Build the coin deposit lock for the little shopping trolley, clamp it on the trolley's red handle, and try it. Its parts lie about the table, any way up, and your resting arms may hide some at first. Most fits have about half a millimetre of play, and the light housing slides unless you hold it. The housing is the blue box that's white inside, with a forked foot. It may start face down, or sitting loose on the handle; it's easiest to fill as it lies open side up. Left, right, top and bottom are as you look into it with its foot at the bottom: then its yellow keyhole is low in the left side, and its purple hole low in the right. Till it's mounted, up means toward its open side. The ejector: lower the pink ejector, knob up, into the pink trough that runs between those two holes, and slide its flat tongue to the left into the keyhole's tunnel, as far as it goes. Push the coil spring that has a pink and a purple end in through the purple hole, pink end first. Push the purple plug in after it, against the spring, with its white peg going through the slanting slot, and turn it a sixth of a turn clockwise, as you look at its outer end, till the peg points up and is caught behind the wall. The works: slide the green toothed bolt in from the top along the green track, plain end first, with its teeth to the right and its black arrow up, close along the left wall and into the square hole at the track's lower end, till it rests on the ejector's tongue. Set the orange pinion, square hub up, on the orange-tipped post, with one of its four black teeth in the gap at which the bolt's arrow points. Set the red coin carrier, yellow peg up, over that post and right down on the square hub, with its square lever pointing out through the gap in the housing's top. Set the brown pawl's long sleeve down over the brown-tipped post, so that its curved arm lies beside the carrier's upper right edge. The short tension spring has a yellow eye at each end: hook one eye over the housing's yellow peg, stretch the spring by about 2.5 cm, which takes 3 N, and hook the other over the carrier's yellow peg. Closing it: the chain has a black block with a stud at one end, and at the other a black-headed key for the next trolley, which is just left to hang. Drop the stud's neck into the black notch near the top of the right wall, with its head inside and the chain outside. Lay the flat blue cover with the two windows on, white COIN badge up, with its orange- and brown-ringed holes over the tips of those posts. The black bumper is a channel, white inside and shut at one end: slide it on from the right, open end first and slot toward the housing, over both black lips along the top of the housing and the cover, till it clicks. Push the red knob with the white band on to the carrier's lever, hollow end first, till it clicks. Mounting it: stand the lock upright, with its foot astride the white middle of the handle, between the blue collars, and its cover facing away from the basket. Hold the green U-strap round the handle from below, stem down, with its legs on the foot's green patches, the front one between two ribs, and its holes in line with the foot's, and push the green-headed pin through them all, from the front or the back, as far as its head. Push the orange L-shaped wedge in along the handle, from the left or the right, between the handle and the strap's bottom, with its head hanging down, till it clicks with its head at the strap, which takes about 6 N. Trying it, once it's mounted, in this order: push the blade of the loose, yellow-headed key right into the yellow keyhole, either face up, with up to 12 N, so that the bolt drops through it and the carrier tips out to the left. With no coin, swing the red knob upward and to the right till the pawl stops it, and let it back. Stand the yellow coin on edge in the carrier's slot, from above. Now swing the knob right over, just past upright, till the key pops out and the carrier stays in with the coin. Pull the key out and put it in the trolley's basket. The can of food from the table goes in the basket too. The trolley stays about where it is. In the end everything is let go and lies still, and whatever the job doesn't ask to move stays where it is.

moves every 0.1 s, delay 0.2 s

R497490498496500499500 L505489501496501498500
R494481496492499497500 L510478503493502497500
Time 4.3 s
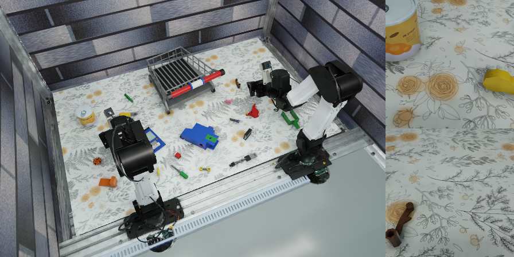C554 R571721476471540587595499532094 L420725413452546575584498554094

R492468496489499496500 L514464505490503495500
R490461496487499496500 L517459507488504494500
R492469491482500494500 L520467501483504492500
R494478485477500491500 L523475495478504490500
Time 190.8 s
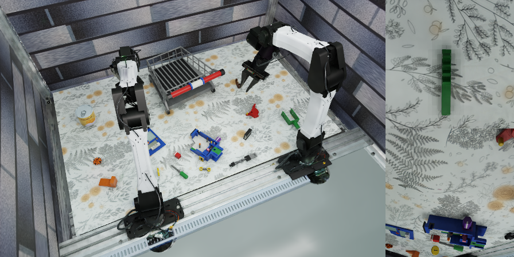C554 R549701445458588476572516433028 L430724458480593529573494568023

R507494512485521498500
R506494508486518498500
R503494503489512499500
R503495500490510499500
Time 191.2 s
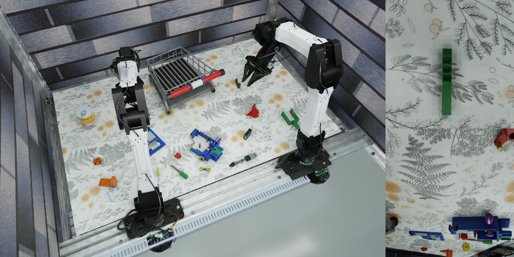C554 R552701452454586477556507417028 L430724458480593529573494568023

R503495500491509499500
R504495502491510499500
R504496503491510499500
R504496502491510499500
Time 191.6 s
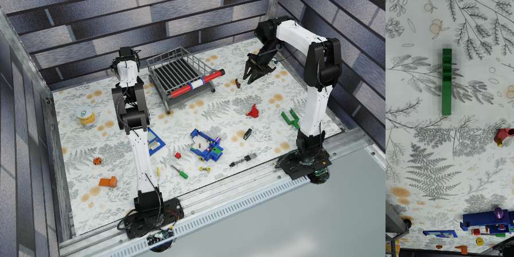C554 R553700454452584477548503412028 L430724458480593529573494568023

R503496501492508499500
R502496499493506499500
R501495497494504499500
R500496495495502499500
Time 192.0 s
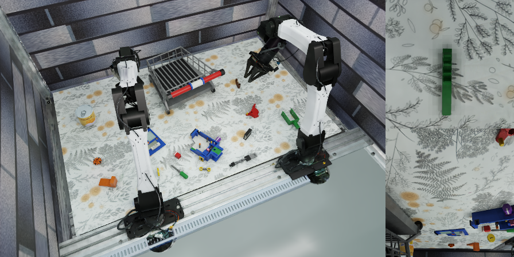C554 R554700457450584477541500409028 L430724458480593529573494568023

R500496494495502499500
R500497494495501499500
R500497494495501499500
R500497495496501499500
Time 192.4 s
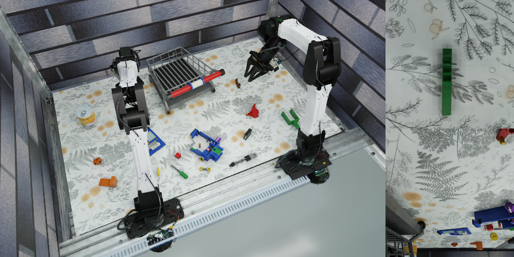C554 R554700457450583477540499408028 L430724458480593529573494568023

R500498496
R500499497
hold
hold
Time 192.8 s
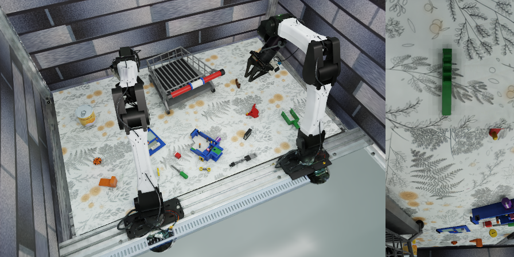C554 R554699456450583475539495408028 L430725458480593529573494568023

hold
hold
L500505498496501499500
L500511497492501498500
L499514500492501498500
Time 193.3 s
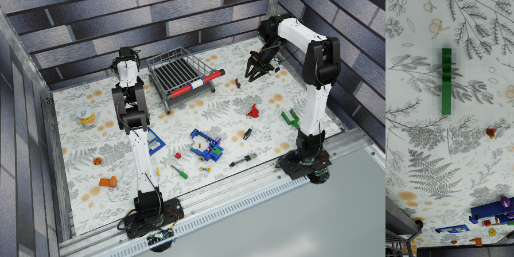C554 R554699455450583474538494408028 L430725458480594529573495568023

L498512501492501498500
L497510502494501499500
L496506504497501499500
L496506503
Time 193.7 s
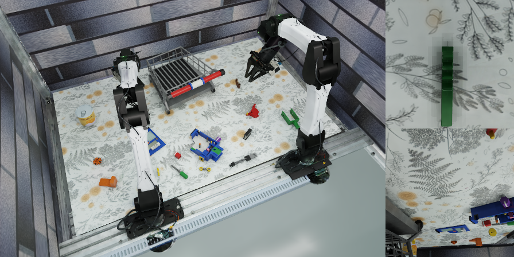C554 R554699455450583474538494408028 L430731459482596521573498568023

L496505502
L495504503
L494503504
L493503505
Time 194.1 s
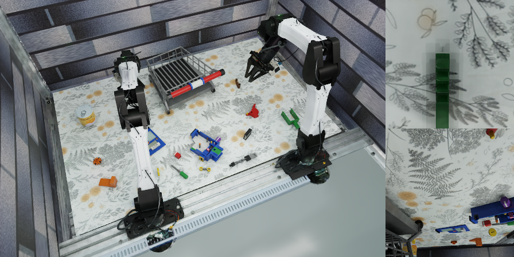C554 R554699455450583474538494408028 L430735460484597519573499568023

L493503506
L494501506
L494498506
L494498506
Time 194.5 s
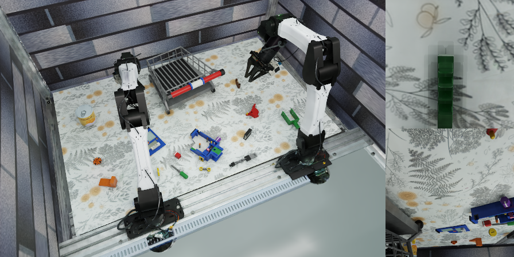C554 R554699456450583475538495408028 L430737459484597517573500568023

L494498506
L494498506
L494498505
L495498505
L497498503
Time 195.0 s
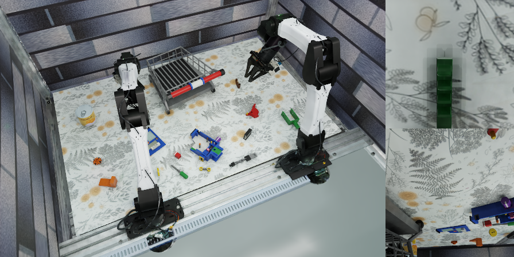C554 R554699456450583475538495408028 L429737460484597519573499568023

L499498502
L500498501
hold
hold
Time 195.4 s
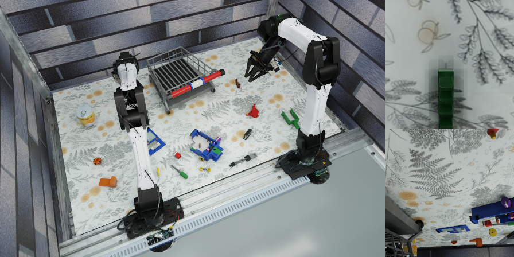C554 R554699456450583475538495408028 L428737461483597520574499568023

hold
hold
hold
L501499499499499500483
L500499499499499500483
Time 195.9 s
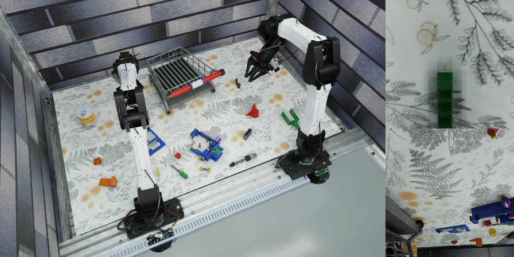C554 R554699456450583475538495408028 L428736461483597520574499568023

L501500498499499500492
L501503496
L501504496
L501504496
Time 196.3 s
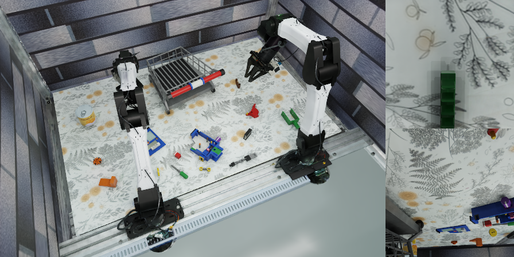C554 R554699456450583475538495408028 L428735462483596521574498568007

L501503497
L501502498
L500502499
hold
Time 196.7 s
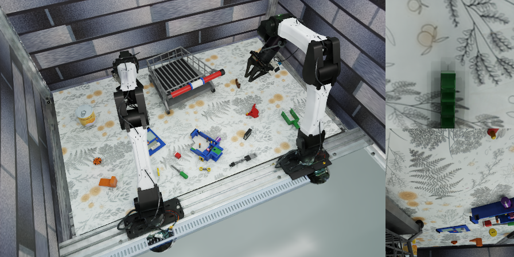C554 R554699456450583475538495408028 L428736461483597520573499568007

hold
R496507498 L500486499504501502500
R492514496 L500470499508501503500
R491516495 L501466499509501504500
R493512495 L503451502510504505500
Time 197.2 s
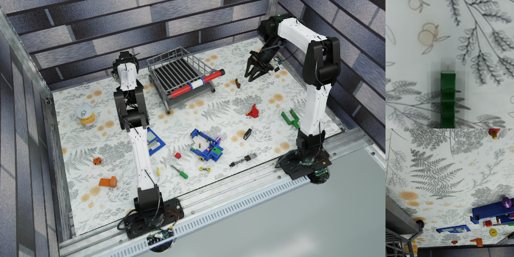C554 R554700456450583475538496408028 L428736460483596520573499568007

R496505497 L505438508512508507500
R499502498 L508427508513511508500
R500502497 L508437508511510508500
R500502496 L512440505510513509500
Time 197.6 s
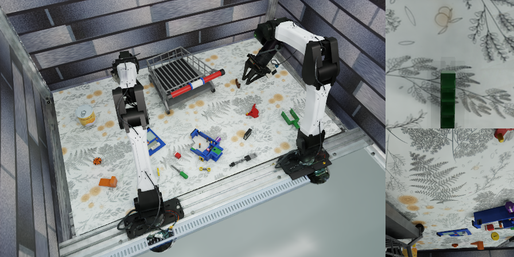C554 R552703456450583475538496408028 L429728458481595523575499566007

R500502495 L515445502507515510500
R500501496 L516449500506516510500
R500499497 L521443503507519512500
R499497498 L524441501508521514500
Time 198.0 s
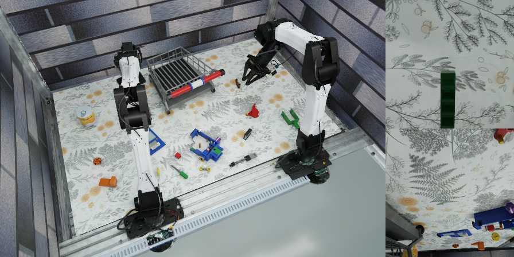C554 R552704455451583474538494408028 L433717458477593530582502557007

R500497499 L527442501508523516500
R500497499 L529443501508524517500
R500497499 L528445505510525518500
R500497499 L528447506510524518500
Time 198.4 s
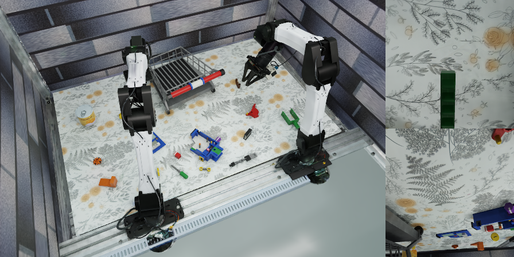C554 R552704455451583474538494408028 L442707457474590536592511538007

L528450506511524519500
L529450508511524519500
L530452507512524519500
L530451508512523519500
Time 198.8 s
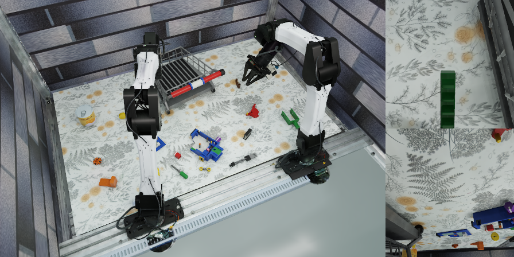C554 R552703455450583475538495408028 L452700456470585544595525516007

L531453506513522519500
L532453507513522519500
L533455506513522519500
L534454506514521519500
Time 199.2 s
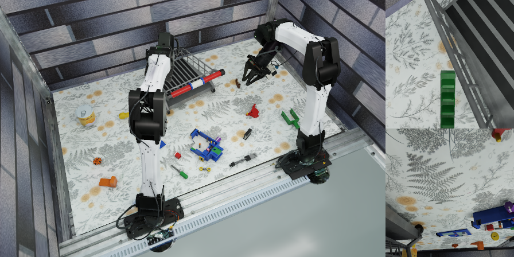C554 R552703455450583475538495408028 L463695456468578553591541494007

L534456505514521519500
L535456504515520519500
L536457504515520519500
L537458503515519519500
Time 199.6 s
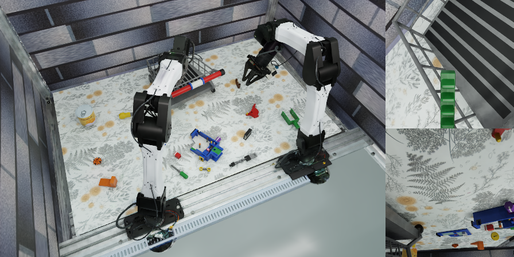C554 R552703455450583475538495408028 L474692455468571563579557477007

L538459503516519519500
L538461502516518519500
L538462500516518519500
L539462500517517519500
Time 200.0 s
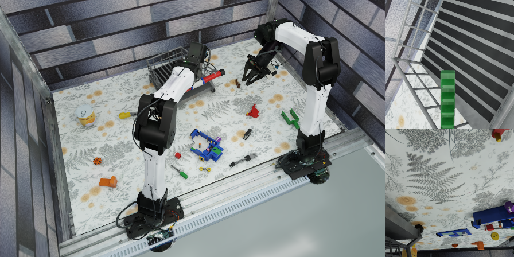C554 R552703455450583475538495408028 L487691454469562572560572464007

L540464499517517519500
L541465498518516519500
L541468497518515519500
L542470496518515518500
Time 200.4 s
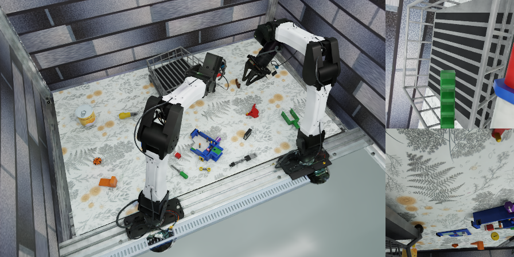C554 R552703455450583475538495408028 L500692451472552581534584458007

L541473496519513517500
L541477497519512517500
L530477500516509512500
L529486501515508511500
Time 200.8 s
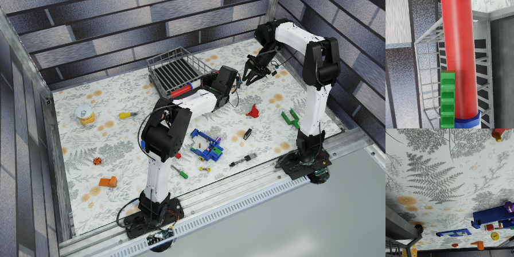C554 R552703455450583475538495408028 L513694448477539589508592462007

L529496500514507512500
L529501498513507511500
L531508498511507511500
L529507500512506509500
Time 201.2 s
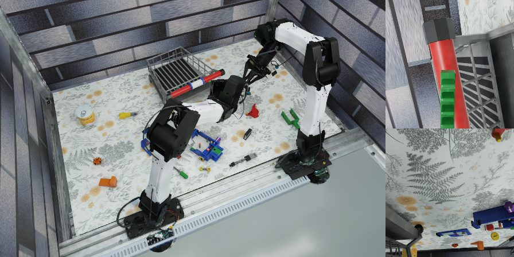C554 R552703455450583475538495408028 L521698446480530593490594468007

L526507502513505507500
L520501501511504504500
L516499502510503501500
L513494504510502499500
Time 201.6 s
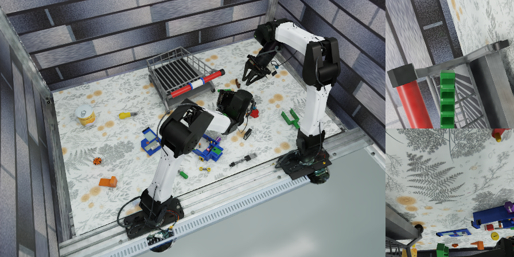C554 R552703455450583475538495408028 L528709445482524595475593472007

L512496505510502498500
L511499504508502498500
L511496502508502498500
L510492502507502497500
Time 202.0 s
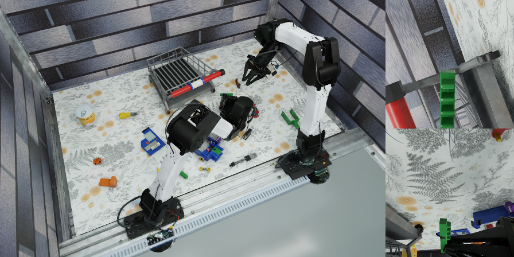C554 R552703455450583475538495408028 L531713446483520596471593475007

L509491502507502497500
L508492502506502497500
L508494502506502497500
L509495502506502497500
